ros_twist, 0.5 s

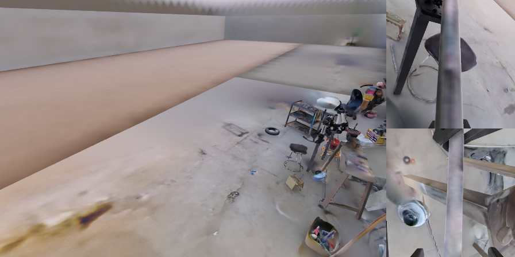R 48 -34 858, 46 22 -86, 86 14 49, 54. L 73 70 767, -43 -83 -35, -86 26 45, 18. Camera 933 -3725 2513, -70 52 -49, 59 80 0

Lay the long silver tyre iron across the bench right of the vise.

right_twist: {linear: {x: 0.025, y: 0.013, z: -0.050}, angular: {x: 0.00, y: -0.02, z: -0.03}}
right_gripper: {position: 0.054}
left_twist: {linear: {x: 0.000, y: 0.000, z: 0.000}, angular: {x: 0.00, y: 0.00, z: 0.00}}
left_gripper: {position: 0.000}
